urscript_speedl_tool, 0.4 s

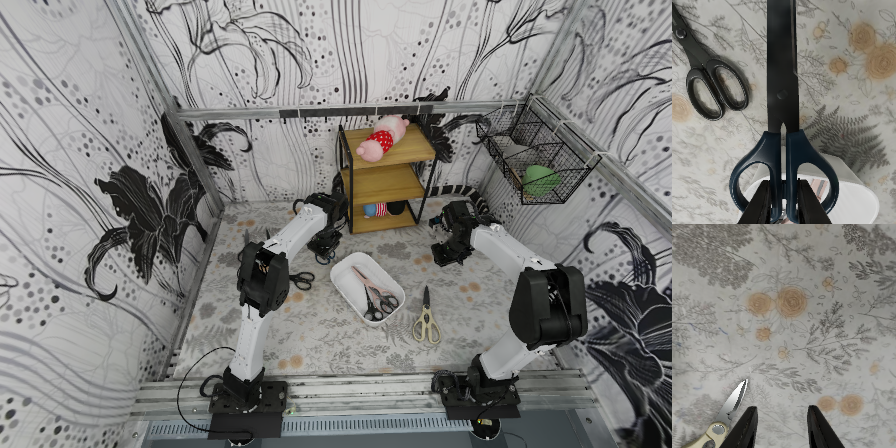R 325 756 485, 0 97 25, 96 -8 28, 37. L -54 753 508, -3 100 7, 61 -4 79, 17. Camera 874, -2 76 65, 100 3 0

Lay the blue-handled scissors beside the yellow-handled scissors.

speedl(in_tool([0.000, 0.000, 0.000, 0.00, 0.00, 0.00]), a=5) # right
rq_move(152) # right
speedl(in_tool([0.105, 0.000, 0.050, 0.04, 0.01, 0.00]), a=5) # left
rq_move(255) # left
